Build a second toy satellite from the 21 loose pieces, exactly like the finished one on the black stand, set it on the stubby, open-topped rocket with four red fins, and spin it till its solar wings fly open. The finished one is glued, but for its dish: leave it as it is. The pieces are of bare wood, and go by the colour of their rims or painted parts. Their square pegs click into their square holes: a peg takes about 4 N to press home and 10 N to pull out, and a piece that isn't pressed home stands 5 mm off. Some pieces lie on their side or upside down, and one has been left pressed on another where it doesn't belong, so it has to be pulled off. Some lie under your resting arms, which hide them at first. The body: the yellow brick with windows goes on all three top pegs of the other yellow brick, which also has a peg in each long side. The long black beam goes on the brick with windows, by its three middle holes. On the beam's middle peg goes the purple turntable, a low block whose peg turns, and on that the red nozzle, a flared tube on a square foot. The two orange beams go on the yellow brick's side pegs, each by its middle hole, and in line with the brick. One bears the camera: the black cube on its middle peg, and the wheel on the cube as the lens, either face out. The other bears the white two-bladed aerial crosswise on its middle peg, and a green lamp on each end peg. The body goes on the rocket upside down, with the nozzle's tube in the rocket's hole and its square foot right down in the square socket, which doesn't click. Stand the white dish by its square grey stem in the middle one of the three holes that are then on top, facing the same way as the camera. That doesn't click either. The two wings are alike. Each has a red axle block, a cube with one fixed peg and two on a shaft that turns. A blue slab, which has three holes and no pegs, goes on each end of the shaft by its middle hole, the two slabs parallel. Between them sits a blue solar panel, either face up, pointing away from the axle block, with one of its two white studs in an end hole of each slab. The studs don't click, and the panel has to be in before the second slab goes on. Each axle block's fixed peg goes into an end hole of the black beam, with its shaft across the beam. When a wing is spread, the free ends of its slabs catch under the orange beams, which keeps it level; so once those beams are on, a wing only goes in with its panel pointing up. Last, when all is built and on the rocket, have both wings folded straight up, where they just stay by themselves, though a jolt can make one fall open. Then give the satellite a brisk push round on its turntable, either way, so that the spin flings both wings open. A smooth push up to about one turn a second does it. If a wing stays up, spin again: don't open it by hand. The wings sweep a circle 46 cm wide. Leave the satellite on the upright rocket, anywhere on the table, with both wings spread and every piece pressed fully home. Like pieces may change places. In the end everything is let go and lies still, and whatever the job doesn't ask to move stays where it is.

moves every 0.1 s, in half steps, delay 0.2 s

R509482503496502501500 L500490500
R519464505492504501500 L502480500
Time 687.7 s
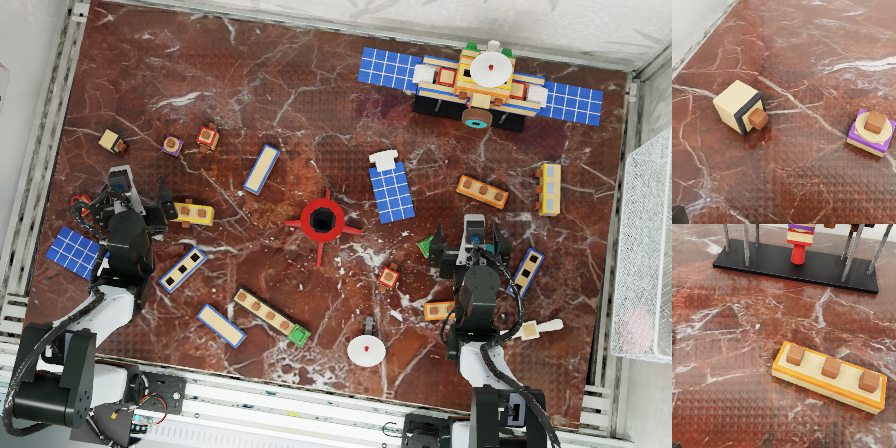C580 R561824310506543590600492497095 L407825329482546587598503519095

R547446517480512503500 L502468502
R573436529472518504500 L503456506
R602466533451524510493 L501462508
R617508522433524514493 L501476506
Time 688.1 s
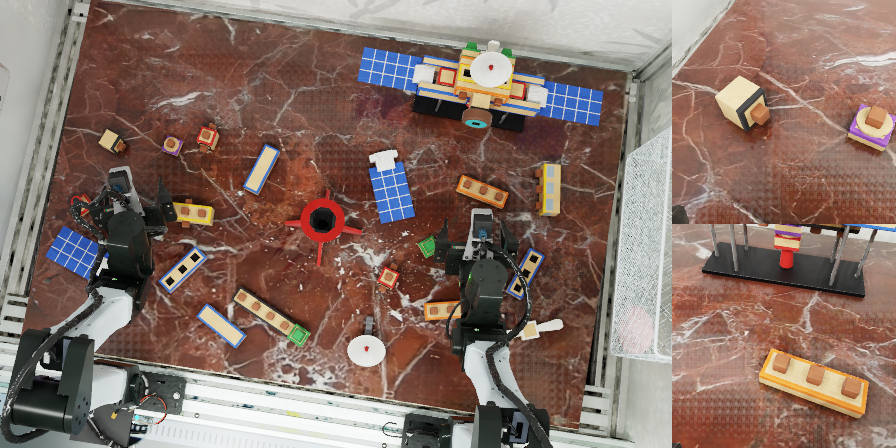C580 R567816314511547588599492492095 L407823329482547586598503519095

R622550514422524522488 L500488502
R614580505419522527492 L501488504
R586594495427516527489 L501484506
R565588490441510527493 L501482508
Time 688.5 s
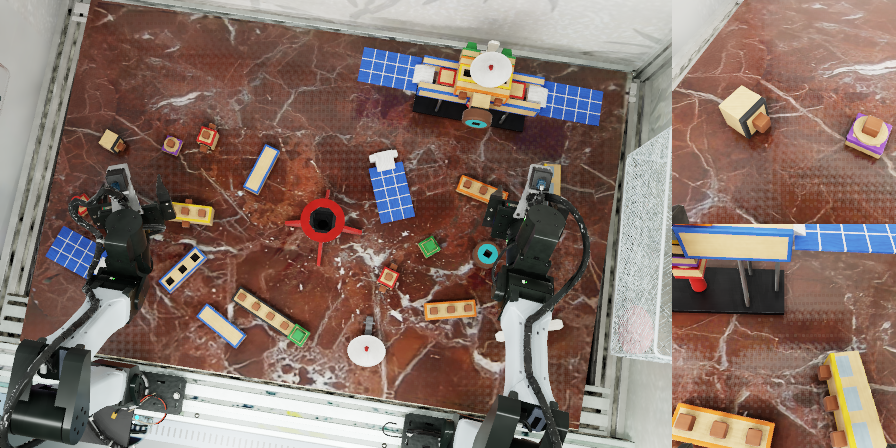C580 R590813323521568570597495477081 L407822329482548586598504519095

R538574486459504521489 L501484506
R522558488474500514492 L500492502
R511540492485498508495
R506526499493496505500
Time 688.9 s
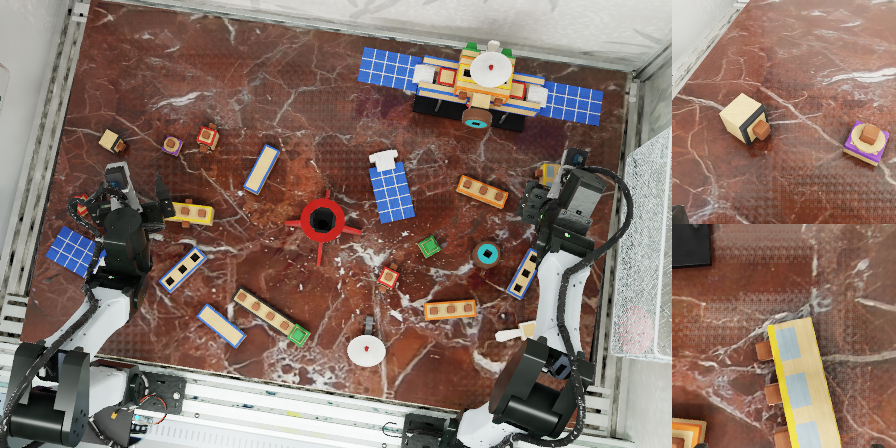C580 R600825323517585550596498471067 L407820330482547587598503519095

R505510505
R505502507
R503498508
R503500506
